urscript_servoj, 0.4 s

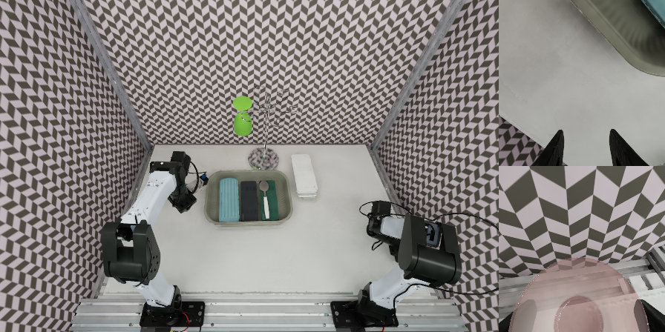R joints -19 97 36 -15 63 71, 200 -532 48, -18 -88 -44, -98 18 4, 90. L joints -4 95 80 -68 -6 41, 327 303 128, 12 9 -99, -69 -71 -15, 42. Camera -117 57 897, 63 0 -77, 0 -100 0
servoj([-0.3273, 1.6859, 0.6333, -0.2646, 1.0978, 1.2386]) # right
rq_move(6) # right
servoj([-0.0683, 1.6570, 1.4021, -1.1884, -0.1089, 0.7131]) # left
rq_move(140) # left

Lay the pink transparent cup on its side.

servoj([-0.3293, 1.6983, 0.6238, -0.2004, 1.0719, 1.2070]) # right
rq_move(63) # right
rq_move(141) # left
